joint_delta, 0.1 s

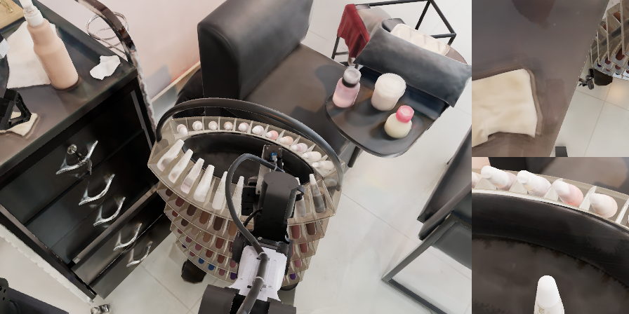R joints 5 90 37 22 -11 -5, 414 -158 795, 82 27 -50, 30 -95 -2, 33. L joints 13 78 99 -85 5 11, 278 280 996, 45 1 -89, 2 -100 0, 92. Camera 6 -242 1522, 51 19 -84, 35 -94 0

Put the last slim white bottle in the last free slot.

R513552537522519501500
